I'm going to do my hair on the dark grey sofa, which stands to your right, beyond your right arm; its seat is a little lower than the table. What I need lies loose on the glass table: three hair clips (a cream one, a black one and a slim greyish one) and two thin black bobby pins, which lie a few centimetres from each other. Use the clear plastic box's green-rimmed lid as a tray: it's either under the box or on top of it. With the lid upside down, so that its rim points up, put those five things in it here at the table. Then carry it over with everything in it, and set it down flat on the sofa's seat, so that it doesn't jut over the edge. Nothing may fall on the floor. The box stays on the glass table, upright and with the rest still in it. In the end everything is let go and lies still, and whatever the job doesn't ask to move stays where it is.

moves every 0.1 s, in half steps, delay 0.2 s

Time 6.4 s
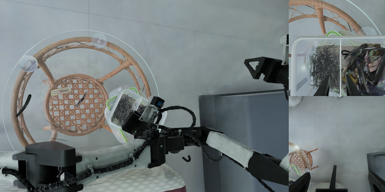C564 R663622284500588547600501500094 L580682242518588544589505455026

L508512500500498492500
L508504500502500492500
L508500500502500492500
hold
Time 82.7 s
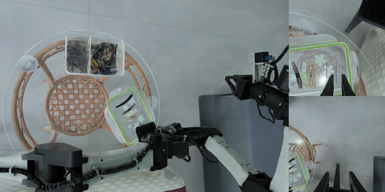C564 R644640270488586549598503518032 L591685224533594512535499407013

R408576471532494508500 L354410588496470498500
R408574471532496508500 L364412587496470492500
R408572473533502512500 L374420581495470488500
R411568475535506514500 L378428575495472488500
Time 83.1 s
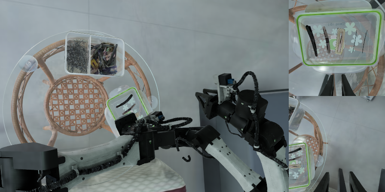C564 R626656258476581553592501539032 L566679236520597514548502412013

R411570477535510518500 L378434573495474490500
R409566481535510522500 L374436571495474490500
R419566490531514522500 L371440569496476492500
R428562496527514525500 L365444565494478494500
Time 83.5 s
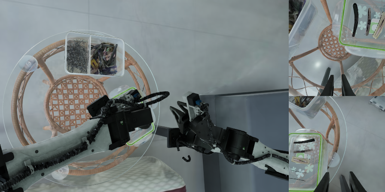C564 R611673247468576557585497552032 L545674249517597516562502422013

R446546507521516527500 L361448561494480496500
R461532512517514527500 L357452558494482498500
R475514517515514523500 L350456550492484502500
R481502515513510519500 L350460548490486503500
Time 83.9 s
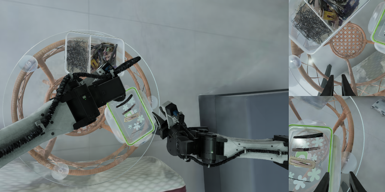C564 R603686245468572562586494551032 L525669264515597518576500435013

R489496513511508515500 L352462544490486503500
R497494512511508509500 L354466538490488505500
R503496512508506506500 L375468525490494503500
R505496510508506504500 L393470514492498502500
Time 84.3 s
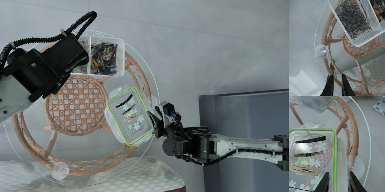C564 R601687245465568564587499549032 L503666277510598518586501448013

R507498510508506502500 L426472498494504500500
R507498510508506502500 L449470489496506498500
R507498510508506502500 L475468481498508494500
R507498510508506502500 L485468479498508494500
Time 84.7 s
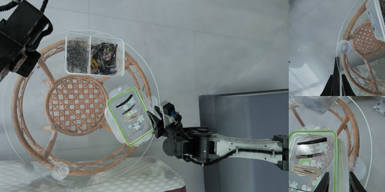C564 R600687245464568564587500549032 L489666283505599515589503454013

R509498510508506502500 L491468478500508492500
R509498510508506500500 L493468478502506492500
R508500508508504500500 L495468480502506492500
R506500508506504500500 L495468480502506492500
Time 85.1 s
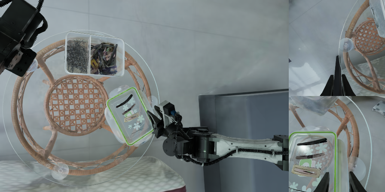C564 R600687246464567565588500548032 L488666282505599514588502452013

R506500506506504500500 L493468480502506492500
R506500506506504500500 L493468480502506492500
R506500506506504500500 L493468480502504492500
R506500506 L493468480502504492500
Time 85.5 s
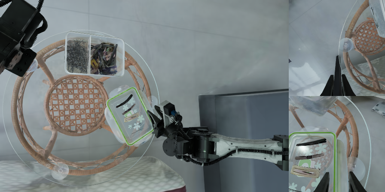C564 R600687246464566566588500548032 L488666282505599514588502452013

R506500506 L493468480502504492500
R506500506 L493468480502504492500
R504500506 L493468480502504492500
R502500504 L493468480502504492500
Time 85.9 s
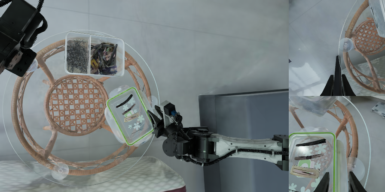C564 R601687246465566567588499548032 L488666282505599514588502452013

L495470484502504494500
L497482488
L500492494
hold
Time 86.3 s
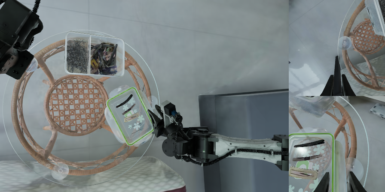C564 R601687247465565568588498547032 L487662280508599515587500451013

L500496500
L502496502
L502496502
L502496502
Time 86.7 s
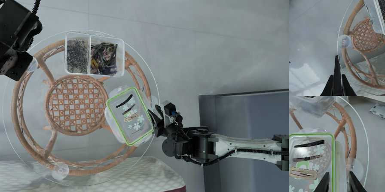C564 R601687247465565568588498547032 L487662280508599514587500451013

L502496502
L502496502
L502496502
R498506502 L500496502
R496510502 L500496502
R494512502500498500500 L502496502
R492510504 L500496502
R490510505 L500496502
R488510505 L500496502
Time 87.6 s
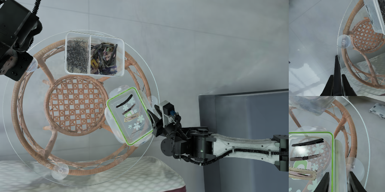C564 R601689247466565568588498547032 L487662279508599514587500450014

R488512505500494500500 L500496502
R488512505 L500496502
R488512505498494500500 L500496502
R486512503498494500500 L500496502
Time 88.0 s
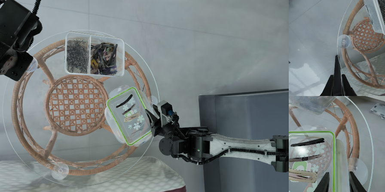C564 R600691247465564568588498547032 L487662280508599514587500450014

R486514501496494500500
R488514499496492500500
R490516497496494500500
R490518497496494500500
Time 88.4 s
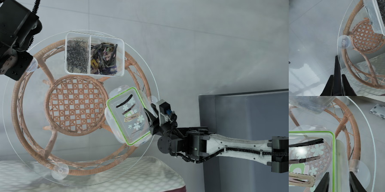C564 R599693248465564569588498547032 L487662280508599514587500450014

R490518497496494500500
R492518496496494500500
R490516497496494502500
R494520494496494498500
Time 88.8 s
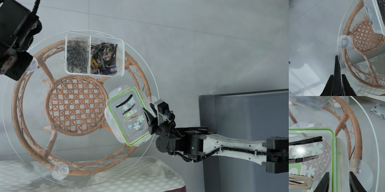C564 R599695248465563569588498547032 L487662280508599514587500450014

R500526494494494494500
R500500500500500500500
R500500500500500500500
hold
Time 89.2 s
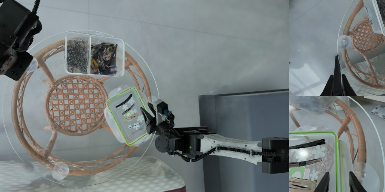C564 R597695249463561570589501546032 L487662280508599514587500450014

hold
R504502500500500498467
R504502500500500498467
R504502500500500498489
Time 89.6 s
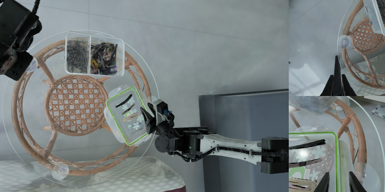C564 R597695249463561570589501546011 L487662280508599514587500450014

hold
hold
hold
R502484500
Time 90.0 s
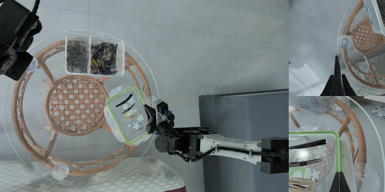C564 R597695249463561570589501546001 L487662280508599514587500450014

R502468500
R502430500
R494396500
R488370503
R498370502
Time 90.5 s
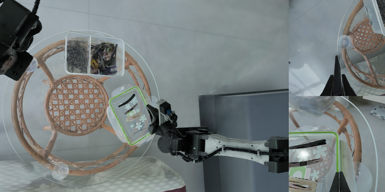C564 R598688249462560570589502546001 L487662280508599514587500450014

R525392513497506488499
R541408524497510486499
R567428547497522486499
R581440562497528490499
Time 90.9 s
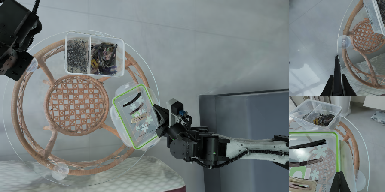C564 R596668250462559572590504544001 L487662280508599514587500450014

R600460581498536492499
R607470590496538496499
R609476594496538498499
R605480593498532500499
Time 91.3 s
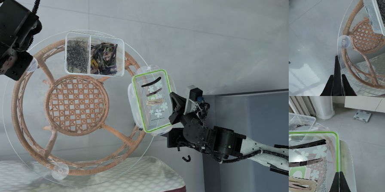C564 R614663264485560578598500518001 L487662280508599514587500450014

R597482591500526504499
R589480597504520508499
R585482602508516508499
R584484606510514507499
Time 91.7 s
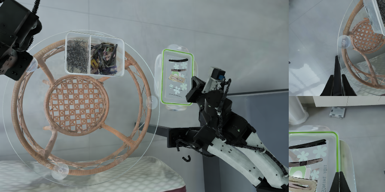C564 R638663278512563577599498487001 L487662280508599514587500450014

R585484602510512507499
R589474599516514507499
R597458589522514507499
R603444585528516505499
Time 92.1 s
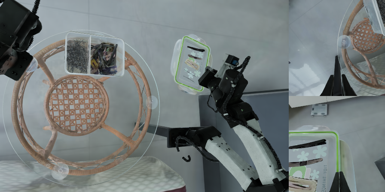C564 R659671288528569566594495467001 L487662280508599514587500450014

R612440568530518502499
R619446554528518501499
R628452533526518499499
R635454519526518497499
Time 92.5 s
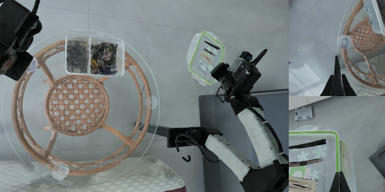C564 R679672292539569561586496448001 L487662280508599514587500450014

R639456507526518495499
R640456503526516493499
R642460497524514491499
R646458494523514489499
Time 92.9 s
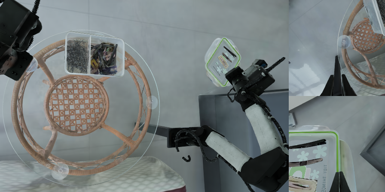C564 R703675284551569551572497431001 L487662280508599514587500450014

R650458492523512487499
R654458490523510485499
R655460486521510483499
R657462480521508481499
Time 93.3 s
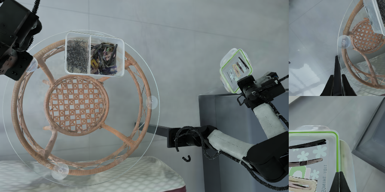C564 R725679274559570541558499419001 L487662280508599514587500450014

R657462476519508481499
R661466469519508479499
R660468464517506479499
R660472460515506479499
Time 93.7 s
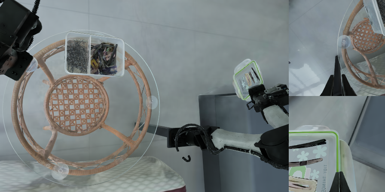C564 R746683263564570532545500411001 L487662280508599514587500450014

R658478452515504479499
R658480450513504479499
R653486442513504479499
R651490438511504479499
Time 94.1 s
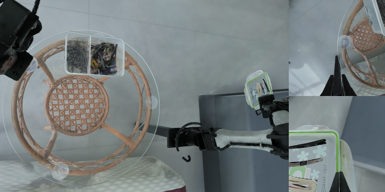C564 R768687250568569524533501406001 L487662280508599514587500450014

R649494434509502480499
R646498428509502481499
R642502424507502482499
R636510419507502484499
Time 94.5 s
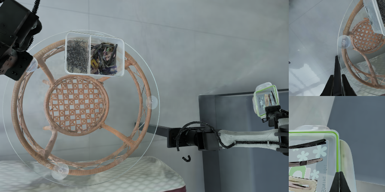C564 R789693235572567517522501403001 L487662280508599514587500450014

R628520415505500488499
R624528413506500492499
R610534420506498494499
R600538429506498496499
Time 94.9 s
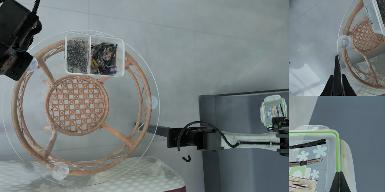C564 R810699218577563510513500401001 L487662280508599514587500450014

R575546450506494498499
R558552467506492498499
R533552488506490500499
R522544501506488498499
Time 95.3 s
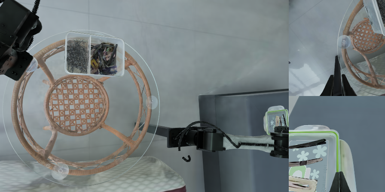C564 R823707205578563505507500400001 L487662280508599514587500450014

R515524509506486496499
R517506511506486492499
R520488509505486488499
R522480509505486488499
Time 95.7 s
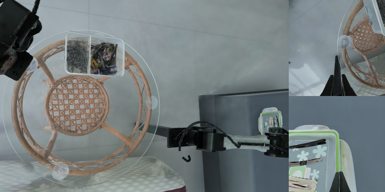C564 R823717205575566505506501400001 L487662280508599514587500450014

R522478509505488488499
R522478509503488488499
R522480507503488488499
R522480507503488488499
R522480507503488488499
R522480509503488488499
R522480507503488488499
R518482507503488490499
R516486507503490490499
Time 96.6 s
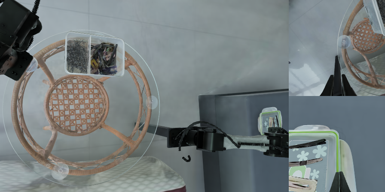C564 R824716205576565506507501400001 L487662280508599514587500450014

R514486505503490490499
R514488505506490492499
R514488505504490492499
R514488503504492492499
R512488503504492492499
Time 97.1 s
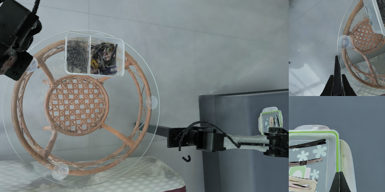C564 R824716205576565507508501400001 L487662280508599514587500450014

R512488503504492492499
R512488503504492492499
R512488503504492492499
R512488503504492492499
R512488503504492492499
R512488501504494492499
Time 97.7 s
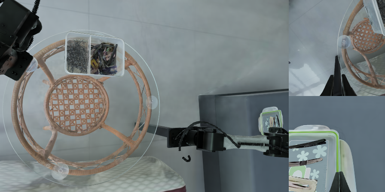C564 R824716206576564509510502400001 L487662280508599514587500450014

R510488501502496494499
R508488504500498494499
R508490504
R508492504
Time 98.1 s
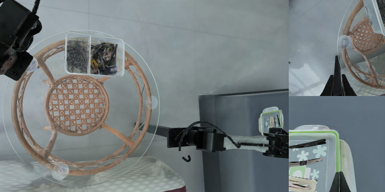C564 R825715205577563511511503401001 L487662280508599514587500450014

R506492504
R508498504
R508504504
R506508504
R506510506
R508508506
R508506506
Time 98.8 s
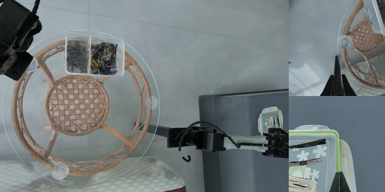C564 R825717205577563511511503401001 L487662280508599514587500450014

R510506505
R510504505
R508506506
R506512506
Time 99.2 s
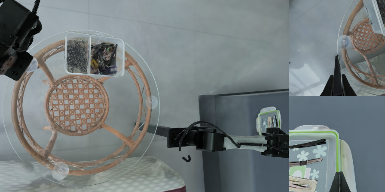C564 R825719205577563511511503401001 L487662280508599514587500450014

R502516506
R502518506
R500500500
R500500500
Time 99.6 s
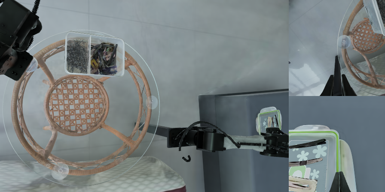C564 R826720205579561510511502401001 L487662280508599514587500450014

hold
hold
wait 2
R498502500
R496504500
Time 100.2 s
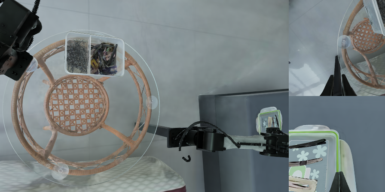C564 R827719205579560510512502401001 L487662280508599514587500450014

R496504502
R496506500
R496506500
R496506500500500500521
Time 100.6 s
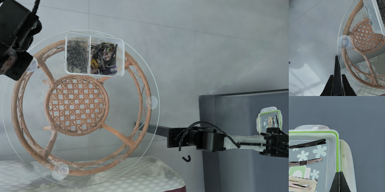C564 R827719205579561511512502401001 L487662280508599514587500450014

R496504500500500500521
R496506500500500500515
R496506500
R496504500
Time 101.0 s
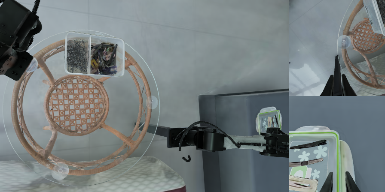C564 R827719205579561511512502401021 L487662280508599514587500450014

R496506500
R496488500
R496472500
R490436499
R484400497
R466368494
R457338490
R435340487500502494500
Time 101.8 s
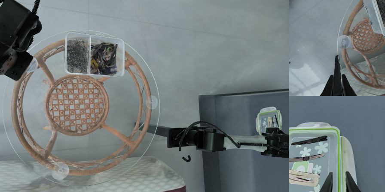C564 R823717206576563511512503401021 L487662280508599514587500450014

R417362486498500494500
R409398489
R415420490498500492500
R438436493497500490500
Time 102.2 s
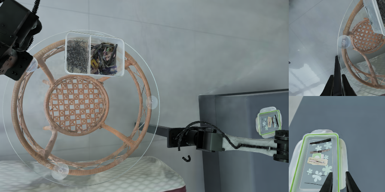C564 R811698203576564511511504401021 L487662280508599514587500450014

R458440496497500488500
R482442497497498486500
R492446500497498488500
R498450500497498488500
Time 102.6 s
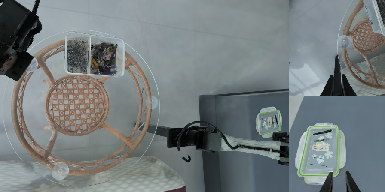C564 R803696202575565511511504401021 L487662280508599514587500450014

R496452500497500490500
R496452500497500490500
R496452500497500490500
R496452500497500490500
R496452500497500490500
R500454500497500490500
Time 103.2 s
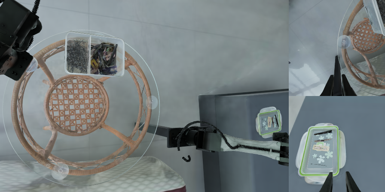C564 R802695202576564511511504401021 L487662280508599514587500450014

R502466498498500492500
R502484498
R498502500
R496508500
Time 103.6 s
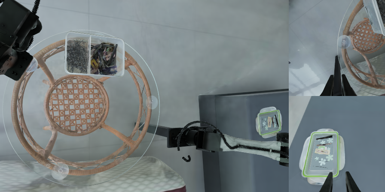C564 R803689202579560511512502401021 L487662280508599514587500450014

R496506500
R496508500
R496506500
R496508500
R496506500
R496506500
R496506500
R496506500
R496508500
R496508500
R496506500
R496504500
R498504500
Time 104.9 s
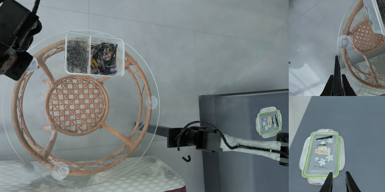C564 R803689202579561511512502401021 L487661280508599514587500450014

hold
hold
hold
hold
